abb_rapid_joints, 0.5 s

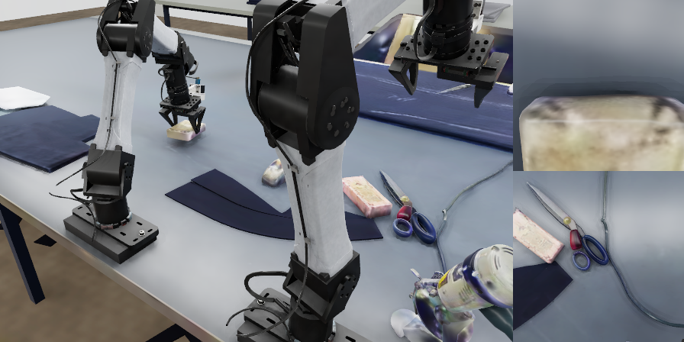R joints -14 76 99 -83 -5 -10, 277 -282 326, 49 -3 -87, -4 -100 1, 95. L joints 27 125 95 -51 3 15, 406 428 38, 16 3 -99, 20 -98 1, 76. Camera -377 -412 535, 70 52 -50, 59 -80 0
T_ROB_R: MoveAbsJ [-13.7,76.2,98.5,-83.1,-5.1,-10.3], vmax, fine, tool0;
T_ROB_R: g_MoveTo 94.6;
T_ROB_L: MoveAbsJ [27.2,125.3,95.1,-51.0,2.8,15.3], vmax, fine, tool0;
T_ROB_L: g_MoveTo 75.8;

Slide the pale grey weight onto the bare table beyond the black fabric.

T_ROB_L: MoveAbsJ [23.8,120.8,97.4,-52.3,3.6,16.3], vmax, fine, tool0;
T_ROB_L: g_MoveTo 35.1;
